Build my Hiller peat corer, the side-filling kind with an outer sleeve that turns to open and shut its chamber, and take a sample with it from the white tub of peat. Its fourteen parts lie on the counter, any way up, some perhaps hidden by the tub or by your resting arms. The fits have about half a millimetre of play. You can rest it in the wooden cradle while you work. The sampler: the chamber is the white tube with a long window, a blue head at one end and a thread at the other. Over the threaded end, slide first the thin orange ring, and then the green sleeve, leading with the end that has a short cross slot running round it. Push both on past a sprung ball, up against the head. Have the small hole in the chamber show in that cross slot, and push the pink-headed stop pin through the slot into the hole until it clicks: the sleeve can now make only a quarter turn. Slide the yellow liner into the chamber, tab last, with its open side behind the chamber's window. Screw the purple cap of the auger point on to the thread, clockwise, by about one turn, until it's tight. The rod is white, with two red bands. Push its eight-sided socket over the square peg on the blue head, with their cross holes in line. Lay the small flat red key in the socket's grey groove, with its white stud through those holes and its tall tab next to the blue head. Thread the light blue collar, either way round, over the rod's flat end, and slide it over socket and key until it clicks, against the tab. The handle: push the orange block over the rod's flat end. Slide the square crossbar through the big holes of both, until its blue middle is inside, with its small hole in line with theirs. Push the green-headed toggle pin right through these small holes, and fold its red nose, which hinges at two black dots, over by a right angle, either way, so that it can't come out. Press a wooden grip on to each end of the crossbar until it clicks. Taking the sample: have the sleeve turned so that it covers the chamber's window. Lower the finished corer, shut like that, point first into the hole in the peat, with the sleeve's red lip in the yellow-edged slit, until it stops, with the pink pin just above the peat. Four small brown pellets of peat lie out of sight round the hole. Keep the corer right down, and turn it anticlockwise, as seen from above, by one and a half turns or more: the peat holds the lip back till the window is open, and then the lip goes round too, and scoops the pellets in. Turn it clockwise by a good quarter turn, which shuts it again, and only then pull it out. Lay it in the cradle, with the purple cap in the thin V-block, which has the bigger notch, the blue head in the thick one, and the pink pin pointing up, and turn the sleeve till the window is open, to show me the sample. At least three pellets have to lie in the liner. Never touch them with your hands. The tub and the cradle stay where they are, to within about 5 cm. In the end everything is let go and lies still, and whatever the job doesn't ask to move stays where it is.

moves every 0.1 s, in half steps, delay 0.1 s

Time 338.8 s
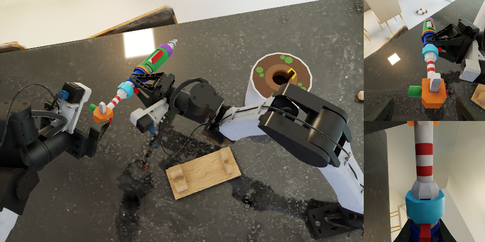C567 R451663350411486543525406521030 L436648319540555573583512446079

L513470498547546456500
L516502472536556462500
R500486502489488506490 L516514448530558471500
R499470504477476514490 L517522434526560481500
R499448504459458521490 L529534445512550488500
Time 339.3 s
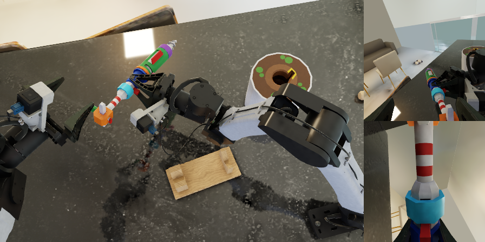C567 R450664349410487541524406524030 L435634323567508574571525434079

R502422509448448529490 L537540465500538492500
R496406499439440533490 L530540479491522492461
R489402484435432532490 L517538487487510493461
R477420459428426523490 L510538490487506495482
R470446443426420514490 L505536493487502495500
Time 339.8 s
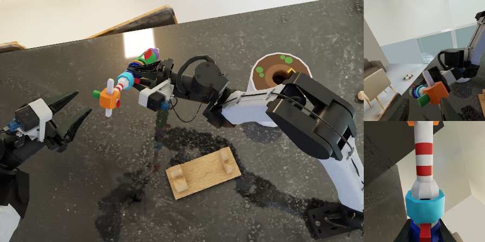C567 R448654347402483513522426564030 L439634318580499560558530424041

R465480430424418502490 L503536494489502496500
R459508427422418491490 L503536496489500496500
R455542430426424482490 L502526498490500498500
R454570432428428472490 L502514498494500499500
R455576436439438470490 L500506500
